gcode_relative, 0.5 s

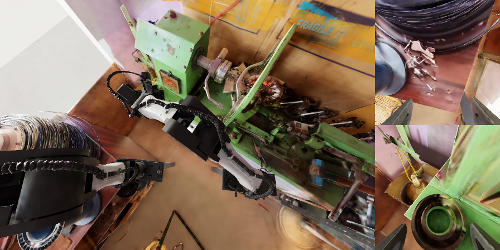R 375 225 123, 78 3 -63, 6 -100 2, 81. L -40 455 118, 0 24 -97, 96 -27 -6, 74. Camera 57 -2 666, 28 8 -96, 10 -99 -5

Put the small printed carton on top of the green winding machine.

T1 G91 G1 X-29.3 Y-6.0 Z30.5 A-0.5 B0.0 C-0.1 S81.0
T2 G91 G1 X-3.3 Y8.1 Z-5.5 A3.2 B0.1 C10.2 S72.9
